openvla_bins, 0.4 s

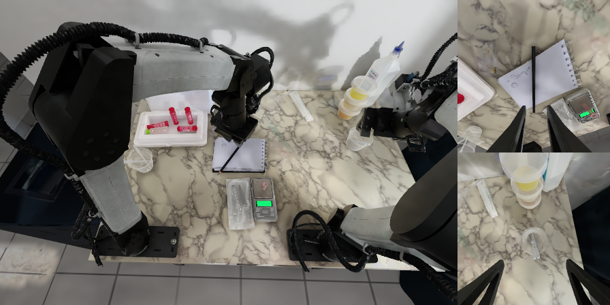R 392 -62 558, 10 0 100, 98 14 -10, 93. L 18 -33 595, 7 50 87, 83 45 -33, 31. Camera 573, -1 -52 -85

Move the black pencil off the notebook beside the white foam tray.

128 128 128 128 128 128 255 128 135 140 124 125 130 82
